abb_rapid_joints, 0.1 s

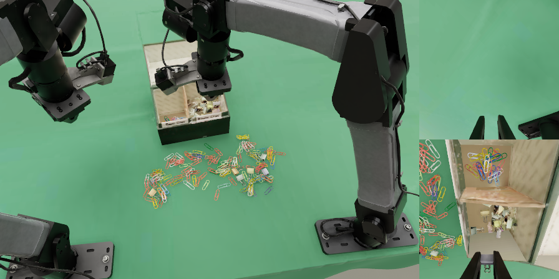R joints 46 119 110 -74 6 -52, 314 -14 128, 16 3 -99, 98 11 17, 16. L joints -18 77 73 -78 -12 31, 243 274 174, 18 17 -97, -72 -65 -25, 17. Camera -151 33 622, 56 -6 -82, -10 -99 0
T_ROB_R: MoveAbsJ [45.5,118.6,110.4,-73.6,6.4,-51.5], vmax, fine, tool0;
T_ROB_R: g_MoveTo 15.8;
T_ROB_L: MoveAbsJ [-18.2,77.5,73.2,-78.1,-12.0,30.9], vmax, fine, tool0;
T_ROB_L: g_MoveTo 16.9;

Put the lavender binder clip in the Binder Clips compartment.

T_ROB_R: MoveAbsJ [44.8,121.6,106.6,-67.1,7.0,-53.3], vmax, fine, tool0;
T_ROB_R: g_MoveTo 11.2;
T_ROB_L: g_MoveTo 16.0;
